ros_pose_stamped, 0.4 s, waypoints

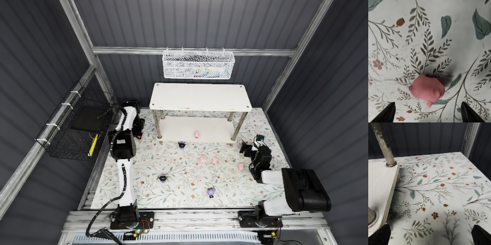R 371 -340 96, 94 -15 -31, -16 -99 0, 94. L 482 340 49, 1 -2 -100, 100 0 1, 75. Camera -118 70 885, 64 -1 -77, -1 -100 1
right_pose: {position: {x: 0.3711, y: -0.3397, z: 0.0960}, orientation: {x: 0.808, y: -0.068, z: 0.584, w: 0.046}}
right_gripper: {position: 0.0938}
left_pose: {position: {x: 0.4821, y: 0.3395, z: 0.0488}, orientation: {x: 0.708, y: 0.706, z: -0.004, w: 0.010}}
left_gripper: {position: 0.0753}

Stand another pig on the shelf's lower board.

right_pose: {position: {x: 0.3711, y: -0.3397, z: 0.0962}, orientation: {x: 0.808, y: -0.068, z: 0.584, w: 0.046}}
left_pose: {position: {x: 0.4829, y: 0.3425, z: 0.0519}, orientation: {x: 0.697, y: 0.717, z: -0.001, w: 0.005}}
left_gripper: {position: 0.0756}
